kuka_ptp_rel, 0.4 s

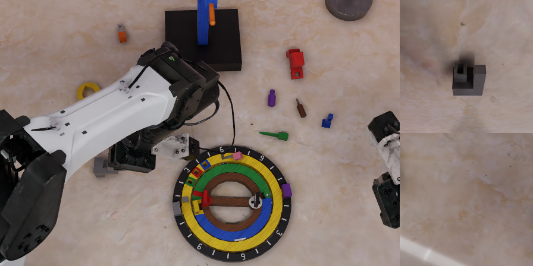R joints -2 54 41 -56 -11 -26, 204 -281 131, 38 18 -91, 43 -90 -1, 0. L joints -43 120 94 -85 -22 43, 273 138 90, 0 51 -86, -100 -1 0, 44. Camera -6 -1 845, 39 0 -92, 0 -100 0

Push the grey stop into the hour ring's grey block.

R: PTP_REL {A1 16.83, A2 -2.26, A3 -7.53, A4 12.52, A5 7.41, A6 18.09}
L: PTP_REL {A1 4.47, A2 -8.27, A3 -8.17, A4 8.67, A5 5.93, A6 7.47}
